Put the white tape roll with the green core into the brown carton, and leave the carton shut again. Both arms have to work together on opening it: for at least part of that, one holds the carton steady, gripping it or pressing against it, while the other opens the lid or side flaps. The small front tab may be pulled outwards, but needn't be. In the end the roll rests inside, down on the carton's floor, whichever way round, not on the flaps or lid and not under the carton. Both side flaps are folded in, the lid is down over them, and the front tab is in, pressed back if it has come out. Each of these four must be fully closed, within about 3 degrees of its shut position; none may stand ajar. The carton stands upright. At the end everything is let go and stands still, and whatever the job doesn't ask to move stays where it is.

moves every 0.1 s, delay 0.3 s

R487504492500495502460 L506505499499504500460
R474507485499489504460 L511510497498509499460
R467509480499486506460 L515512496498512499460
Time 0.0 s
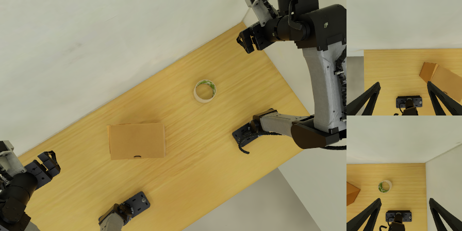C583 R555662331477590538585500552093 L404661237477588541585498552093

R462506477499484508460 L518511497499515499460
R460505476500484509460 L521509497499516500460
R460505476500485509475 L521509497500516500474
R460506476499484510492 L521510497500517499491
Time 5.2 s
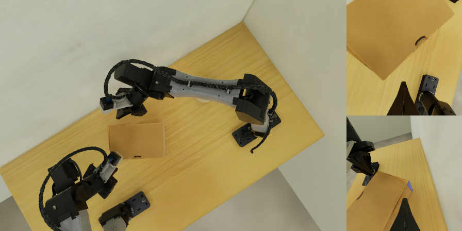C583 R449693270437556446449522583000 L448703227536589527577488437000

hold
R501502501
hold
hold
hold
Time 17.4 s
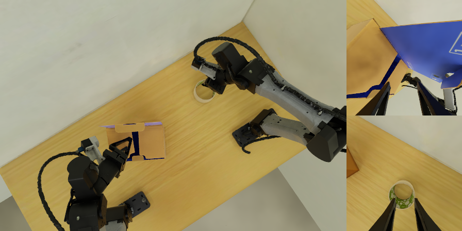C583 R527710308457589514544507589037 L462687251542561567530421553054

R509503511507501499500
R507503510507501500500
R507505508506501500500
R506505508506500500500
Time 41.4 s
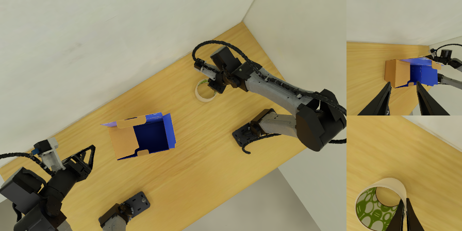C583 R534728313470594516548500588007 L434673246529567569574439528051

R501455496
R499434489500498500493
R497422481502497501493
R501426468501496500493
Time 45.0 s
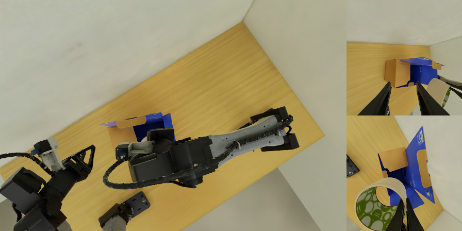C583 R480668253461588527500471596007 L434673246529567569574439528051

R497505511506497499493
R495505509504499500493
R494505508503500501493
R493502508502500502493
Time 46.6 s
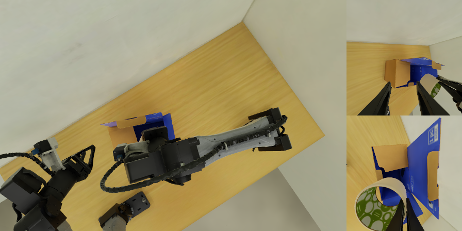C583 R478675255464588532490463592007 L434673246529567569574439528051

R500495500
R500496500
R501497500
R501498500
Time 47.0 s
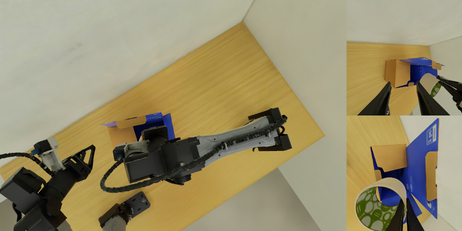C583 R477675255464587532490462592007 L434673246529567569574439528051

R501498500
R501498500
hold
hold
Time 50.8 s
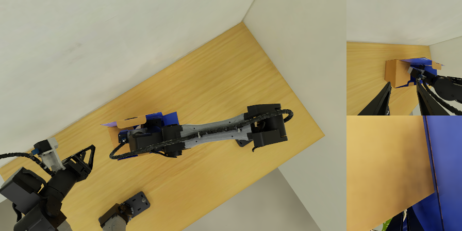C583 R468714264454584528498467594008 L434673246529567569574439528051

R504520498499499496500
R503513498499499497500
R508489497500500496500
R514469496501500493500
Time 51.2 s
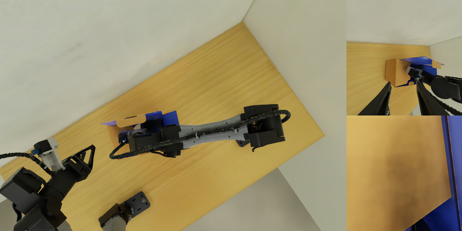C583 R469717264456585528497468595019 L434673246529567569574439528051

R517454489500500494500
R519444484498501496500
R524442477494502498500
R527442473490503500500
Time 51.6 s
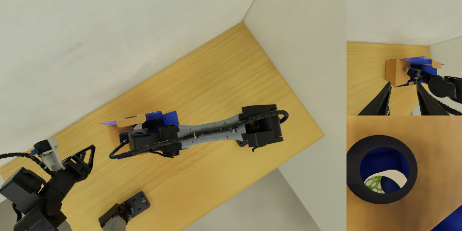C583 R470716264460587527495468595019 L434673246529567569574439528051

R527447474485506502500
R528453475481507503500
R524462480478508504500
R519467482477508505500
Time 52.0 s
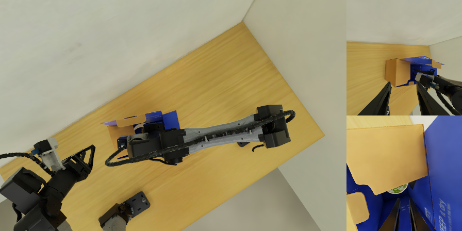C583 R473702258460589523497474596019 L434673246529567569574439528051

R513476487482506504500
R510484491489503502500
R509491496494502500500
R508493498497501500500
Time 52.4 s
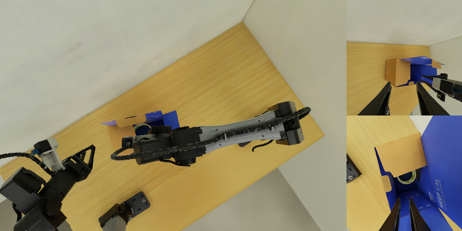C583 R478692252457590508504493600019 L434673246529567569574439528051

R508493500
R508493500
R507493501
R505494501
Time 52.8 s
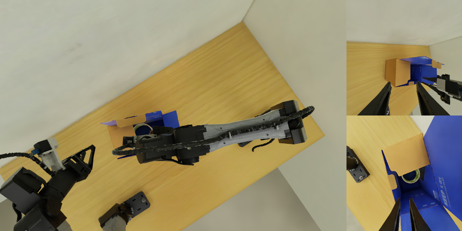C583 R478691250456590503505499600019 L434673246529567569574439528051

R503497501
hold
hold
hold
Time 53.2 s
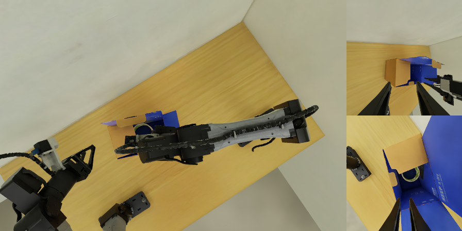C583 R480689250456590502506500600019 L434673246529567569574439528051

hold
hold
R512485504500500500480
R524470508500500500480
R539460512500500500494
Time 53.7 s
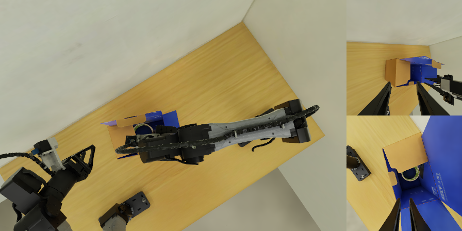C583 R480689250456590503506500600019 L434673246529567569574439528051

R546454514
R548468512
R548484511
R543499509
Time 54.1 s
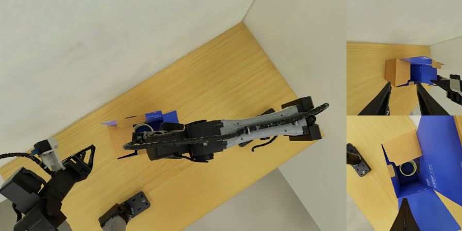C583 R488682253457590503507500600000 L434673246529567569574439528051

R540514508501498497500
R536521507501498498500
R527520505
R512520502
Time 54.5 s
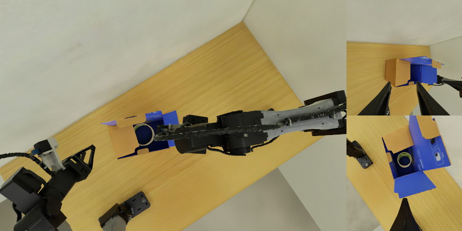C583 R503675256455589503508501600000 L434673246529567569574439528051

R499524500500499503500
R495526499
R492521499500499503500
R478507496500499505500
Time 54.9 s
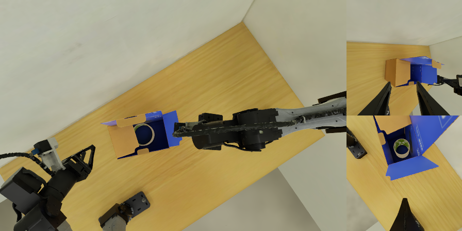C583 R514683258458591503508500600000 L434673246529567569574439528051

R466499493500499505500
R455488491500499505500
R449478490500499504500
R446474489500499506500
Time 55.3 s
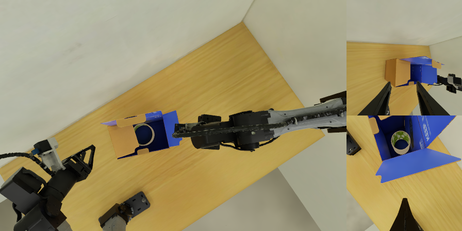C583 R514691258460591503508500600000 L434673246529567569574439528051

R448479489500499505500
R465491492
R465501493
R462506492
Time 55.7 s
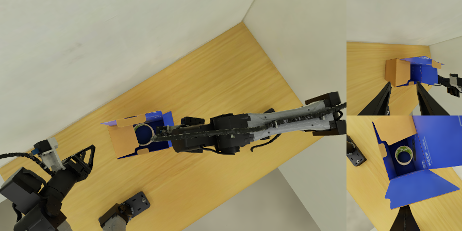C583 R500686256457590503508500600000 L434673246529567569574439528051

R465504493
R463512492
R464518492500499503500
R468513492500499504500
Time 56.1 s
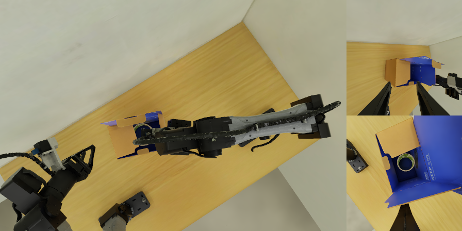C583 R490687254459591503508500600000 L434673246529567569574439528051

R471516493500499504500
R475515494500499505500
R478515494500499504500
R482520495
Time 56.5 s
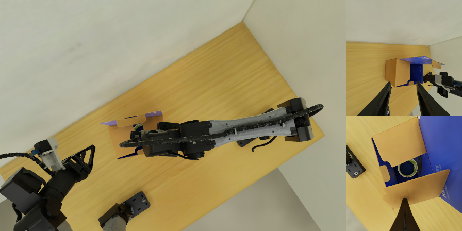C583 R483694253460592503508500600000 L434673246529567569574439528051

R486520495
R488518496
R490513496
R491509496
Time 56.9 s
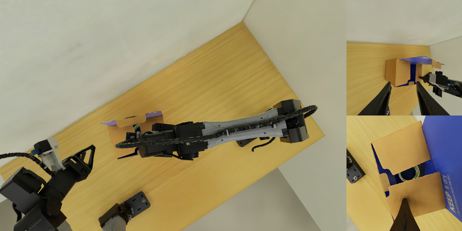C583 R479697252457590503508500600000 L434673246529567569574439528051

R492508496
R493508497
R505490501500495502500
R516472505500491503500
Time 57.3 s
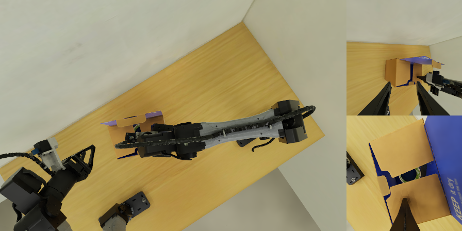C583 R478699252456590503508501600000 L434673246529567569574439528051

R525467515499486504500
R530464524498482506500
R529473526498481506500
R528483525499479504500
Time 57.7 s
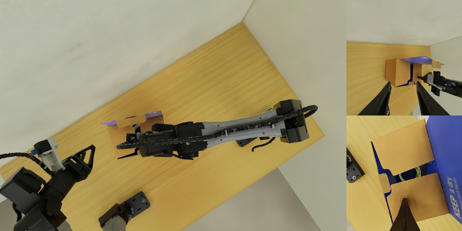C583 R480697253456590501503501600000 L434673246529567569574439528051

R526489522499477503500
R527489525499477504500
R519491514499481504500
R516488514498478505500
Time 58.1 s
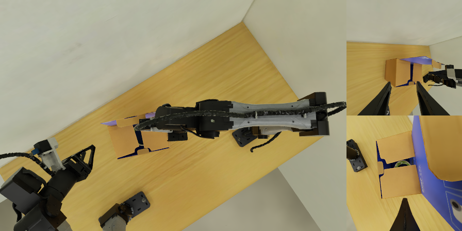C583 R488688264450586493491502600000 L434673246529567569574439528051

R513487516497473506500
R507485521496470508500
R499482520496468510500
R492483512496465510500
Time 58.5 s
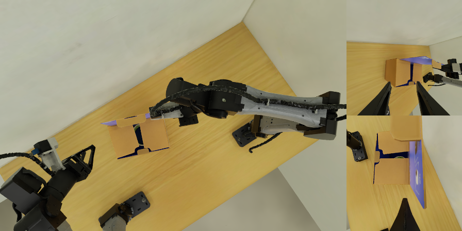C583 R494686273449585485476503597000 L434673246529567569574439528051

R492484510495464510500
R482484499495470509500
R475485490495477507500
R473487482496482505500
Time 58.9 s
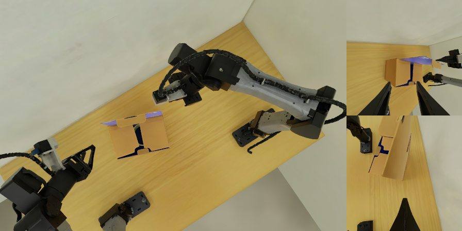C583 R494682284448581471454502589000 L434673246529567569574439528051

R476488477496487503500
R481490477496492502500
R486492479496495501500
R488493482496497500500
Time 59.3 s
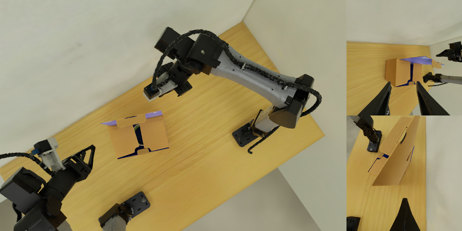C583 R485679286450577461438499578000 L434673246529567569574439528051

R488494486496498500500
R490495487496499499500
R493495486496499499500
R494495486497499499500
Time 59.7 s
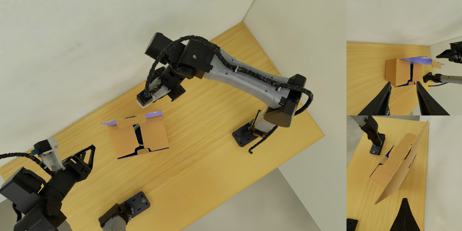C583 R481677282451576458434498575000 L434673246529567569574439528051

R495494486497499499500
R495494488
R496496491
R497498494
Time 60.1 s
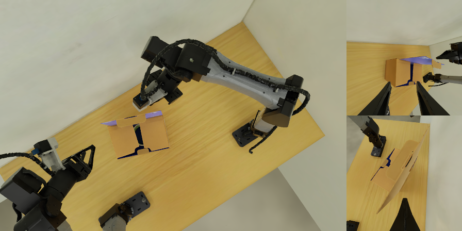C583 R479676279451576457434500575000 L434673246529567569574439528051

R498499495
R498499495
R498499495
R498500495
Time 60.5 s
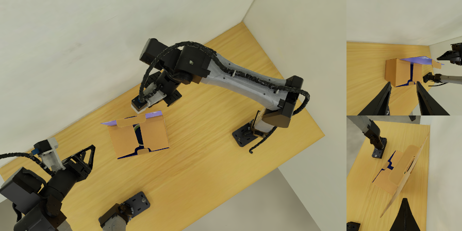C583 R478675278451575456434500575000 L434673246529567569574439528051

R499500496
R500500498
hold
hold
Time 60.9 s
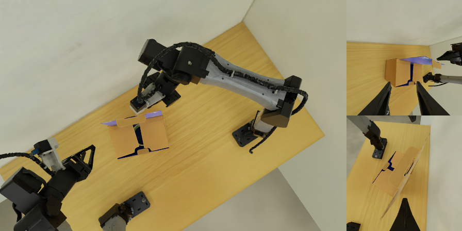C583 R478675277452576456433501575000 L434673246529567569574439528051

hold
R504499485499500502500
R507500470
R508499468
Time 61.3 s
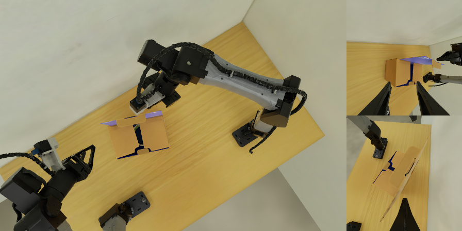C583 R478675277452576455433502574000 L434673246529567569574439528051

R508497467501500504500
R506500470502502506500
R505505478502503504500
R502512478503503504500
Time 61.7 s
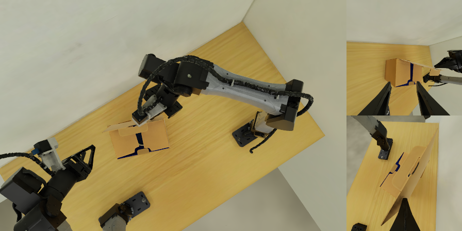C583 R480677267455575452431506573000 L434673246529567569574439528051

R499516481504504505500
R500515485504504505500
R499518487504504505500
R496521490504504507500
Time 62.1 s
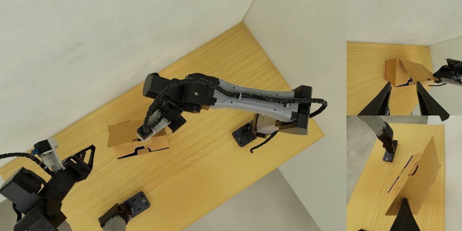C583 R483681257456575450431507572000 L434673246529567569574439528051

R496519493503504506500
R495516496503504506500
R492511500503504508500
R493510501504503508500
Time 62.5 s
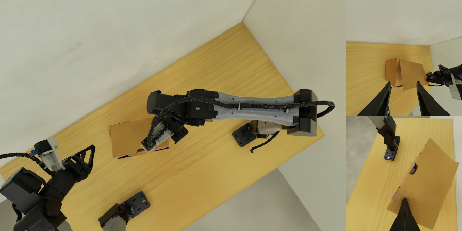C583 R485690250457576451431507572000 L434673246529567569574439528051

R494508502504502507500
R490507503503502507500
R487509504503502506500
R489508504503502505500
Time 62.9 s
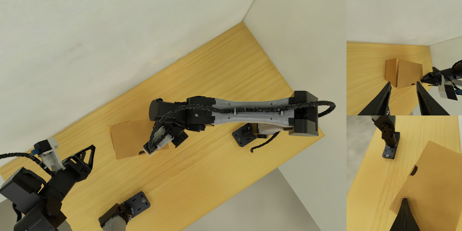C583 R485697248456576451432507573000 L434673246529567569574439528051

R492507504503502504500
R495506504503502503500
R496505504503502502500
R497496503503502502500
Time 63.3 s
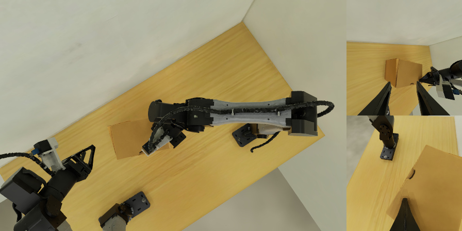C583 R483698248453574452432505573000 L434673246529567569574439528051

R498487501503502502500
R503472505503502502540
R506457509502501502540
R510446514502501502540
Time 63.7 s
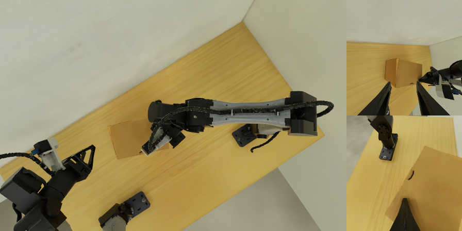C583 R482698248453574452432504573000 L434673246529567569574439528051

R515443517502501502540
R519445518502501501540
R522449516501500500527
R519466510500499499511
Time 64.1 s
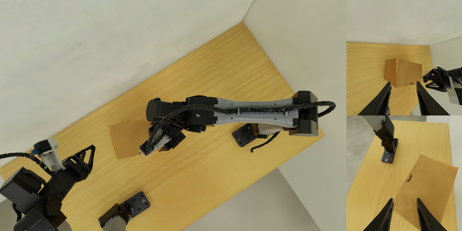C583 R482687249452574453432502574056 L434673246529567569574439528051

R516481505
R513493502
R510495502
R506493502
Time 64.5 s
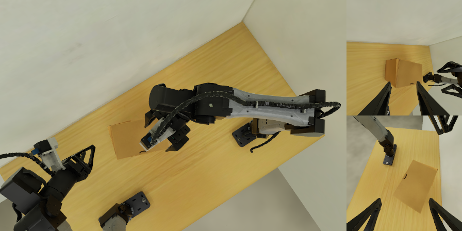C583 R484673253450574455434501575092 L434673246529567569574439528051

R504492503
R503492502
R502492501
R501495500
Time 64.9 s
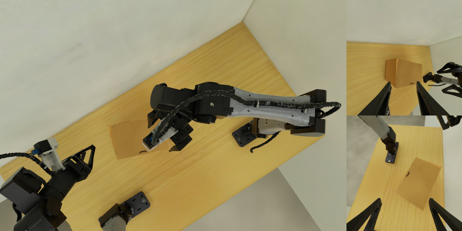C583 R487674253453575454433503574092 L434673246529567569574439528051

R500498500
hold
hold
hold
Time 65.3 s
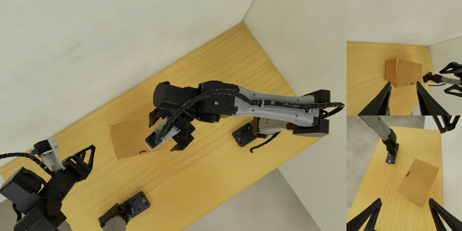C583 R488672253451574454432502574092 L434673246529567569574439528051

hold
hold
hold
hold
